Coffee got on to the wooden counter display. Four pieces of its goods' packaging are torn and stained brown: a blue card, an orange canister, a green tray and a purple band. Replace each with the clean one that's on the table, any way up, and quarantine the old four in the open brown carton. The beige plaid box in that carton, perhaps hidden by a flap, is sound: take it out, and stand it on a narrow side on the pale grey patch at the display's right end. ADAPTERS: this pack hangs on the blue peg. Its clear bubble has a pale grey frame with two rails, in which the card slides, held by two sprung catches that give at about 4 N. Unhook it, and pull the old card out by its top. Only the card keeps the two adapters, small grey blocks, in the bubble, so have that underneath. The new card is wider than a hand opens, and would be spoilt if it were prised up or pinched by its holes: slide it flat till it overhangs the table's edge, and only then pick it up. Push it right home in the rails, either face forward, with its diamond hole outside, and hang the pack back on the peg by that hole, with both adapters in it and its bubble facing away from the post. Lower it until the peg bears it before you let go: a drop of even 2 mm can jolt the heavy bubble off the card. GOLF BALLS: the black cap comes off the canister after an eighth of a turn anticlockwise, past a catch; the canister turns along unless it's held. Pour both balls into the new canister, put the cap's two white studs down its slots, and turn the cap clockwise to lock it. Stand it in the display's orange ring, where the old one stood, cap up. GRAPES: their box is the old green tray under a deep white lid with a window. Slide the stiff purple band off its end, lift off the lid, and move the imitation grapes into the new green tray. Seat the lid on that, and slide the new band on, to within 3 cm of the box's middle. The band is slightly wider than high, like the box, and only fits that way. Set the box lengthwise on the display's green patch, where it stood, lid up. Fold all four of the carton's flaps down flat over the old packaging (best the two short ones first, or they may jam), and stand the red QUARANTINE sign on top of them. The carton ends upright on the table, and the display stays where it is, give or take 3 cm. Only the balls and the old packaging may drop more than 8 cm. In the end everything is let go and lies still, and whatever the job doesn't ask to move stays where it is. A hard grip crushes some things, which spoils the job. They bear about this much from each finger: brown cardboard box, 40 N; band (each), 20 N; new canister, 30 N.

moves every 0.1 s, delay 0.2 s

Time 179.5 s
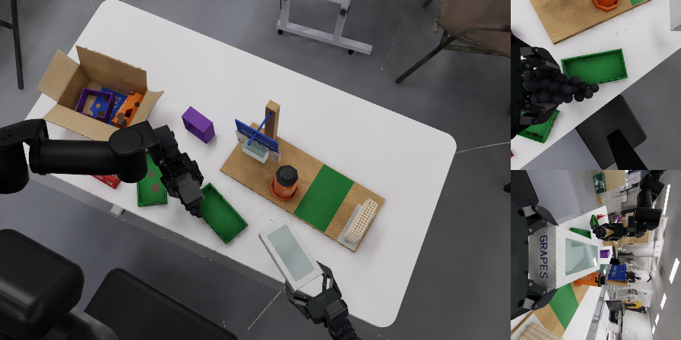C573 R522807278451527583586500551081e510739190 L451818333510598484413500450057e365748327

L531499481499490500500
L518499488500494500500
L513506492500496499500
L512512493500495500500
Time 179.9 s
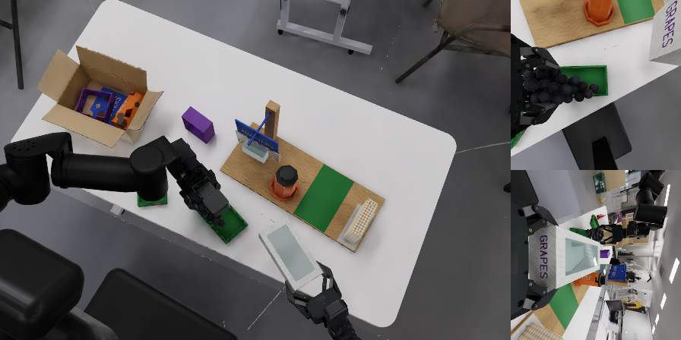C573 R522807278451527583586500551081e510739190 L463818326512598485422500438057e376750322

L510509492499497500500
L505509495
L501511499
L500510498
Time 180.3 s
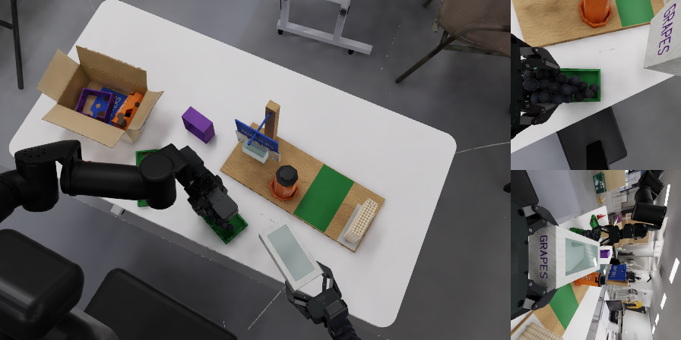C573 R522807278451527583586500551081e510739190 L467822324513598485425500434057e380752319

L500505498
L501505498e502497503
L501506499e503496503
L500506501
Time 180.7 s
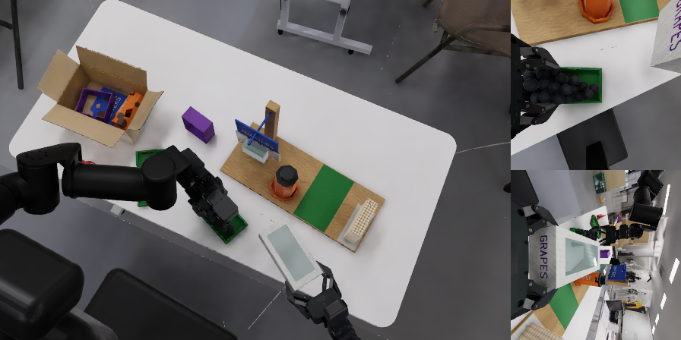C573 R522807278451527583586500551081e510739190 L467825324513598485425500434057e380752318

L500506500
L501506499
L500504498
L500501498
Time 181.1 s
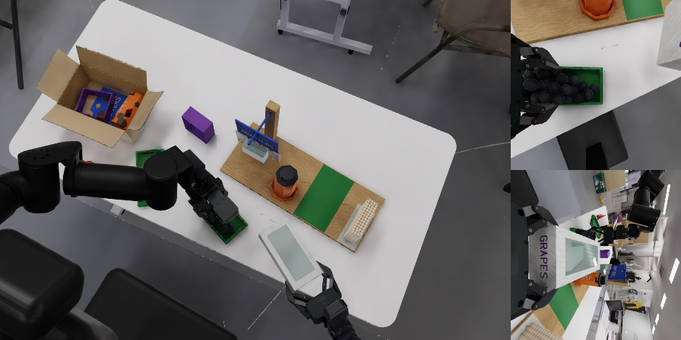C573 R522807278451527583586500551081e510739190 L467828324513598485425500434057e381752318

hold
hold
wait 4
L500500500500500500521
L500500500500500500521
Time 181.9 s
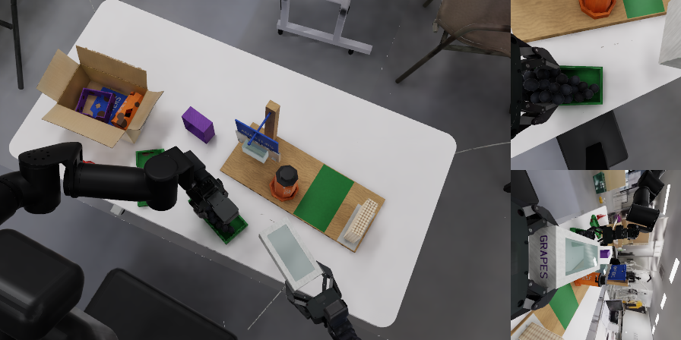C573 R522807278451527583586500551081e510739190 L467828324513598485425500434057e381752318

L500499500500500500515
hold
R488501509500498500490 L498487502
R476501518500496500490 L496474505
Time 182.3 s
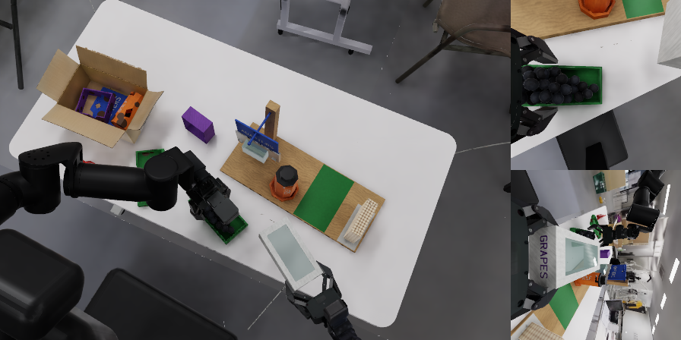C573 R522807278451527583586500551081e510739191 L467828324514598485425500434077e381752318

R469500522500496501490 L497468507
R470500522500497500490 L493471511502502500500
R469501521501496500490 L487474513503505500500
R470500521501496501490 L485476515503506501500e484484520
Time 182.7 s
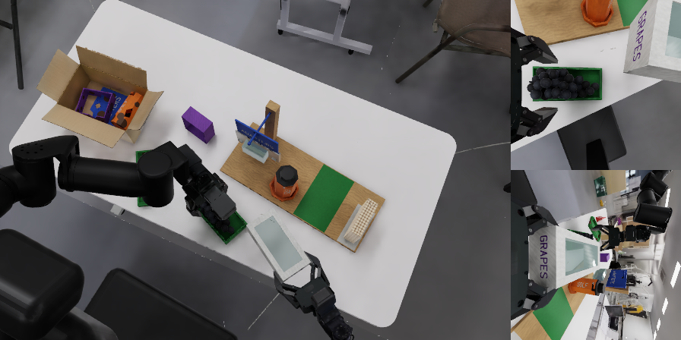C573 R514807285448528581584500554081e510739192 L465819325513598484424499434077e378749322

R470501521500496501490 L481486516503509501500e482485518
R470500522500496500490 L477495518505512501500
R470500522500497500490 L473501518504512502500
R470499522501497501490 L475501517504512502500
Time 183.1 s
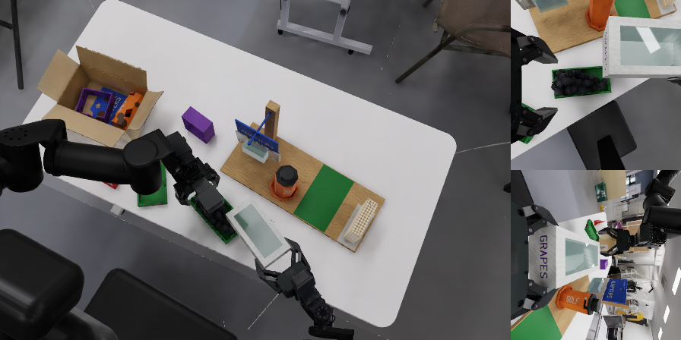C573 R502808294444528578581500559081e510741194 L459812330510599487417501444077e372744329

R469500521501496501490e493512508 L475500518504512502500
R470501521500496500490 L475500518504512502500
R471499522501497500490 L475500519505512502500
R471499523501497500490 L474501518505512502500
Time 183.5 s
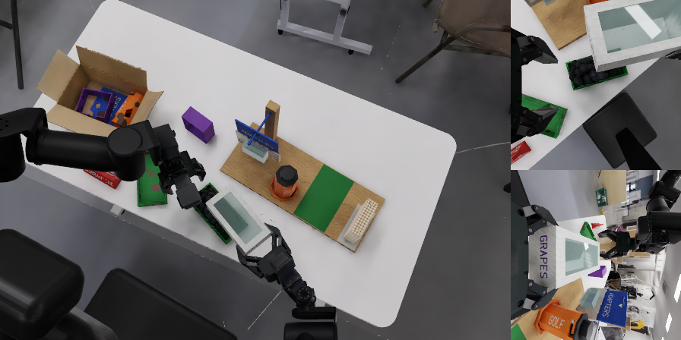C573 R490809303440528575578500562081e508745198 L448812336506599491408502460077e363741333

R470500522500496501490 L475501517504512502500
R479506515 L473501519504513502500
R488511508 L474500520505513502500
R494515503 L476500518504510502500
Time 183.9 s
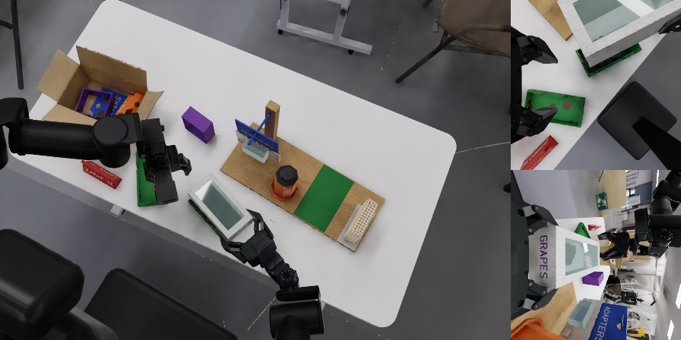C573 R479810311437527573575500566081e506749203 L438813343502600495402501478077e355737336

R496508502 L487500510502505501500
R498510501 L496500505
R500514500
R499515499
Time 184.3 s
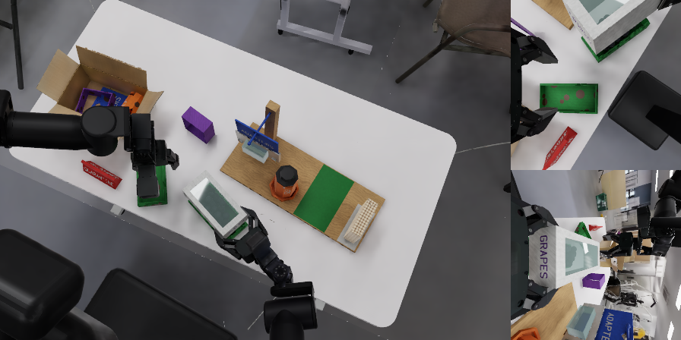C573 R477814313436527572575500566081e503752206 L431813348500600499401500490077e350734337

R499509499
R500507500
R500508500
R499509500
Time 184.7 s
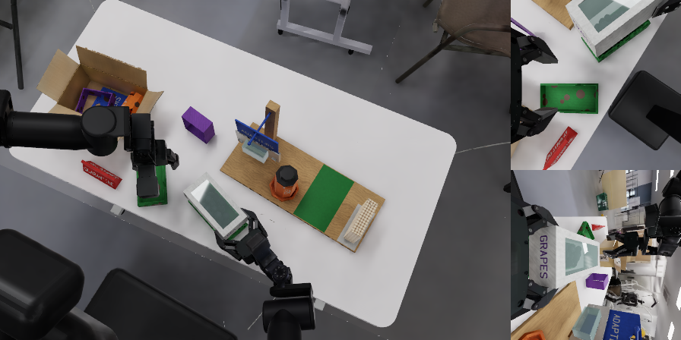C573 R477818313436527572575500566081e501755208 L431813348500600499401500490077e350734337

R499508499
R499508499
R500508499
R499505499
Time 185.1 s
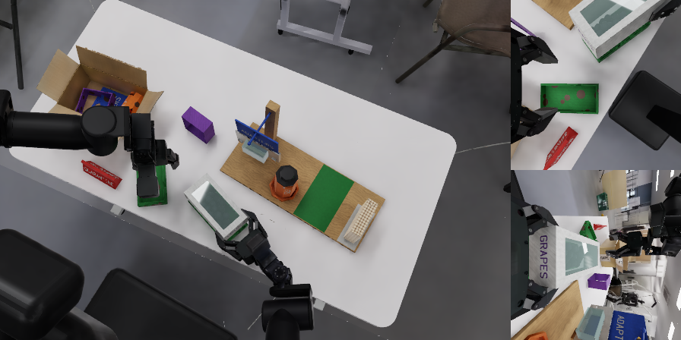C573 R477821313436527572575500566081e499756210 L431813348500600499400500490077e350734338

R499502500
hold
hold
hold
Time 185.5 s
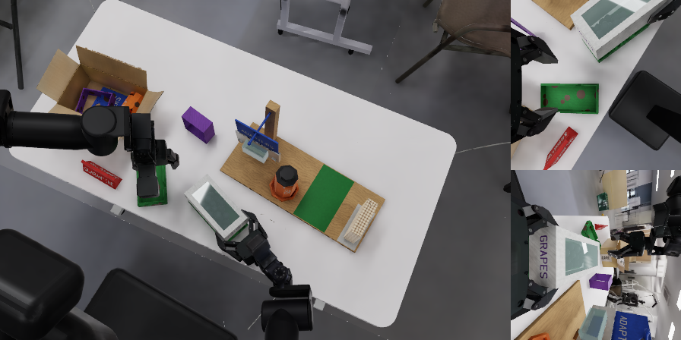C573 R476822313436527572575500566081e498757211 L431813348500600500400500490077e351734337

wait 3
R501503499 L500515500500500500460
R502505498 L500528500500500500460
R502504499 L497522498499500501462
R501504500 L498519498500500500481
R500504500 L500520500500500500492
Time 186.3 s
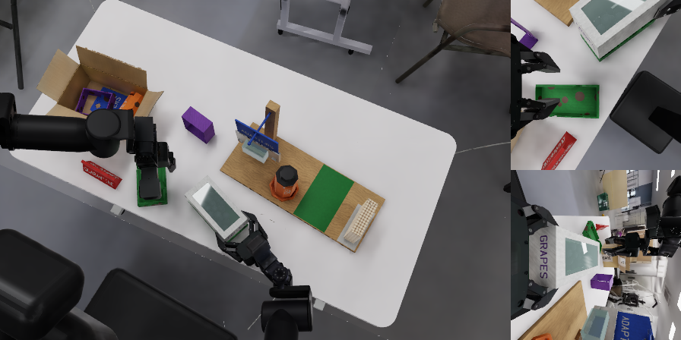C573 R477824313436527572575500566081e497758212 L431820348500600500400500490036e352736336

R500504500 L498517497
R501503500 L499513498
R500504500 L500512499
R500504500 L499512499
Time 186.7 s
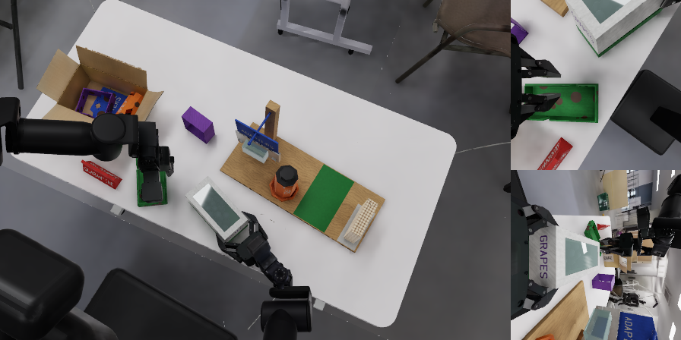C573 R477826313436527572575500566081e496759213 L431826348500600500400500490029e354738335

L499508499
L499507499
L500507499
L499508498
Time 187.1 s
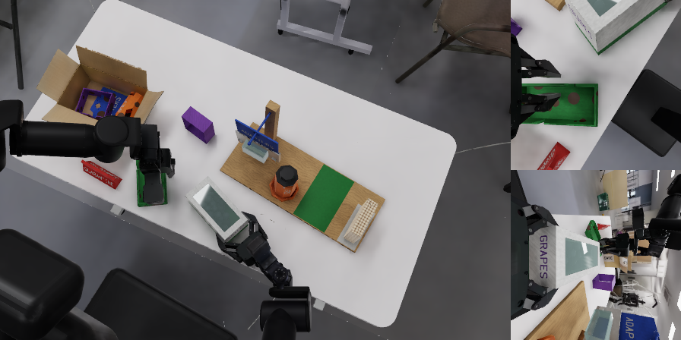C573 R477826313436527572575500566081e496759214 L431830349500600500400500490029e355739335

L499508498
L499508499
L500505499
L499502499
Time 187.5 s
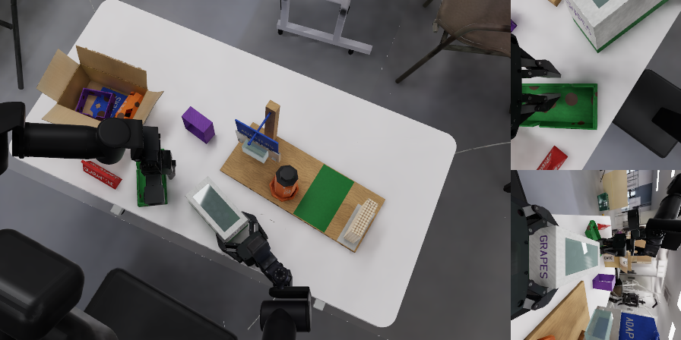C573 R477826313436527572575500566081e496759214 L431832348500600500400500490029e356740334

hold
hold
hold
R500500499500500500514 L499501499500500500471
R501500499500500500511 L500501500500500500471
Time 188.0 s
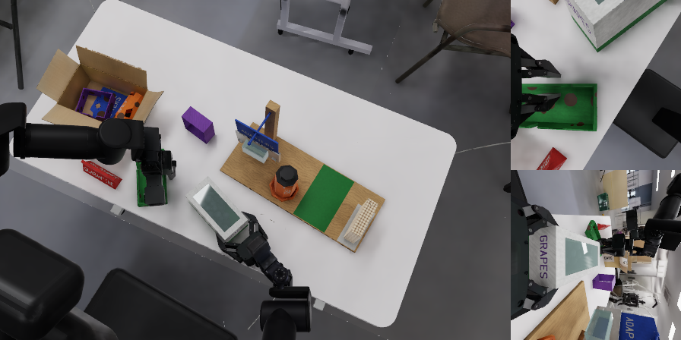C573 R477826313436527572575500566081e496759214 L431833348500600500400500490029e357740334

R501500500500501500509 L500500500500500500483
L500500500500500500494
R500501498 L500500500500500500494
R502504497 L500500500500500500494
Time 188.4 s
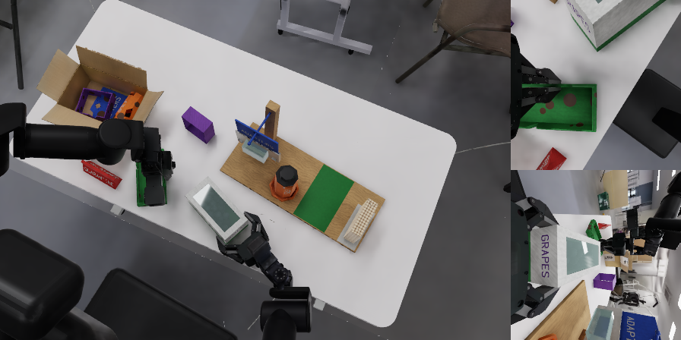C573 R477827313437527572575500566091e496759214 L431833348500600500400500490006e357740334

R502504498
R501504499
R502504498500500500500
R502504498
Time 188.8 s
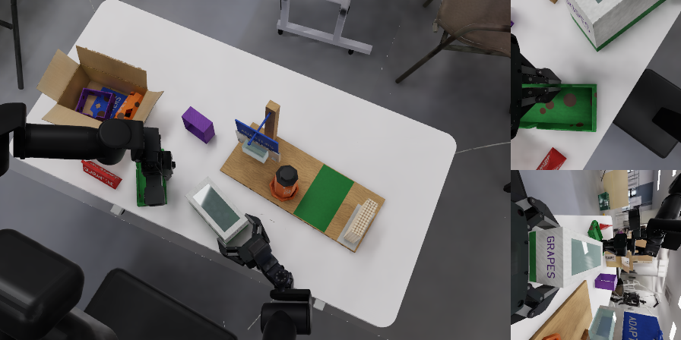C573 R478828311437527572575500566091e495760215 L431833348500600500400500490006e357740334

R503503499
R503503499
R503503500
R502503501500500499500
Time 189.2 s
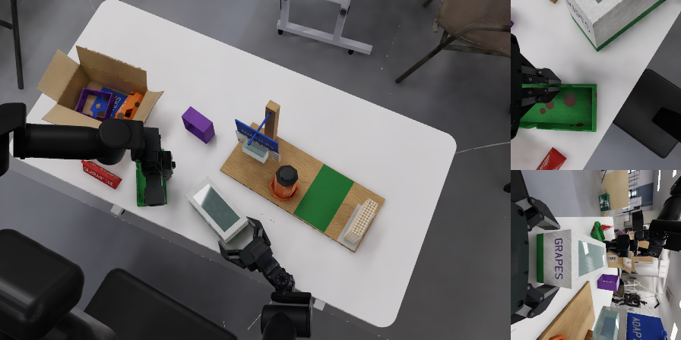C573 R479831309436528572575500566091e494761216 L431833348500600500400500490006e357740334

R502504501
R501504502
R500504502
R500502503
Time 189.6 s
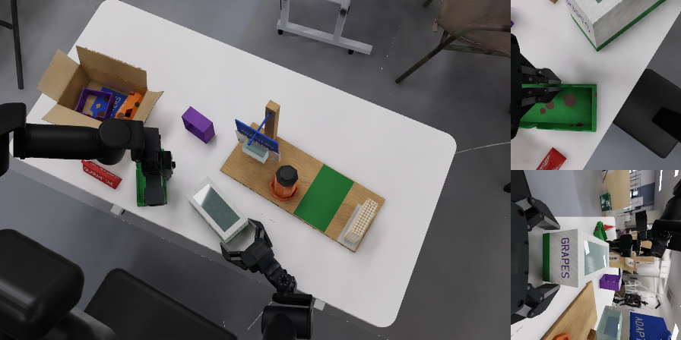C573 R479832309436529572575500566091e493761217 L431833348500600500400500490006e357740334

R500503502
R500500500
R500500500
hold
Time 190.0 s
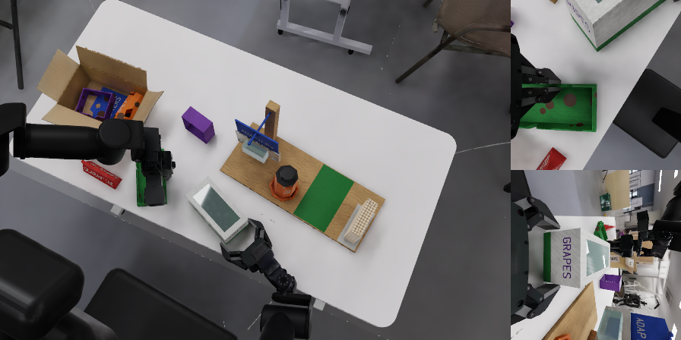C573 R479833309436528572575499566092e491762219 L431833348500600500400500490006e357740334

hold
hold
R498500501501499500500 L501485500
R497499503 L502470500
R498499504 L504473502
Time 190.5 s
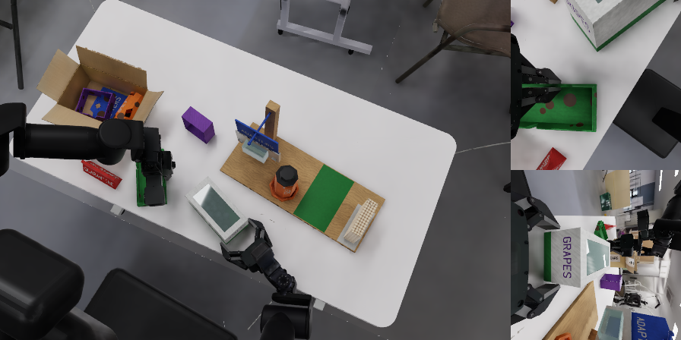C573 R479833309436528572575499566092e491762219 L431832348500600500400500491006e356740334

R499499502 L508474500500498499494
L511470497500497499494
L515464498501497498494
L509477500
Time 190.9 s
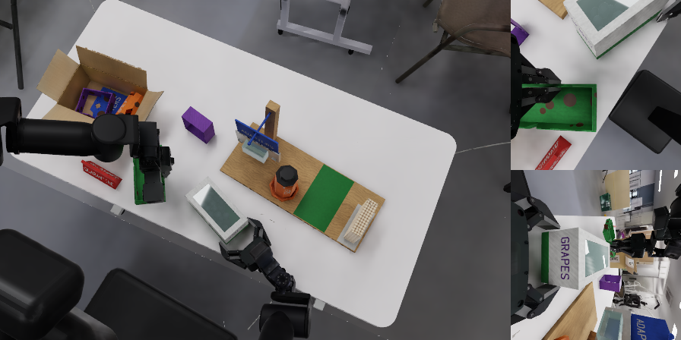C573 R479833310436528572575499567092e491762220 L432822347499600499401499489006e354737336

L509477500500498499494
L510471498499497500494
L515463499500497498494
L511476499e503499501
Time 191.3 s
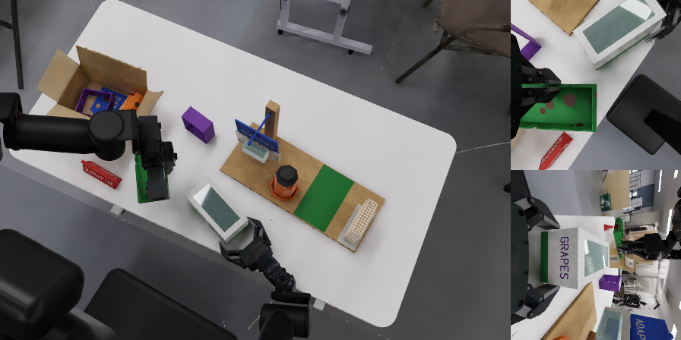C573 R479833310436528572574499567092e491762220 L436811346500600499401500485006e354735337

L504477506500495498494e497498501
L498472510500490498494
L498467514501489498494
L491477519500489498494
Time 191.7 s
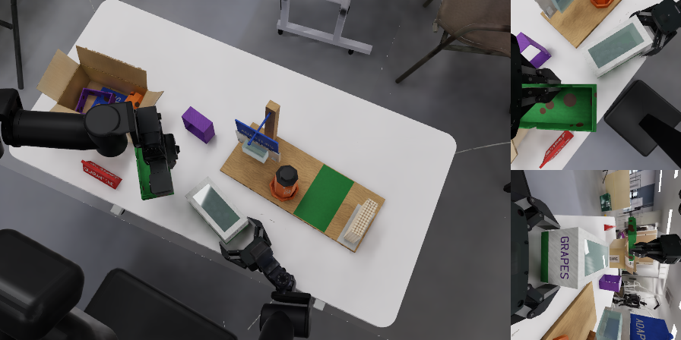C573 R479833310436528572574499567092e491762220 L439800347502600499402502478006e354733338

L483486526500488497494
L479491527500487497494
L478494525500488498494
L477497526500488498494
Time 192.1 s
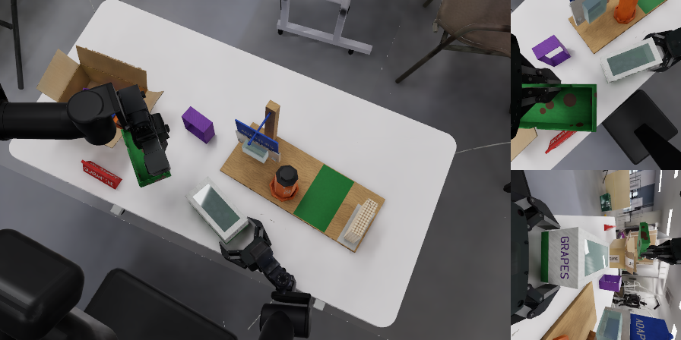C573 R479833310436528572574499567092e491762220 L434792356505600500408505462006e348730339

L476498528500487497494
L484499518499492498494
L484499518499492499494
L480498523500489498494
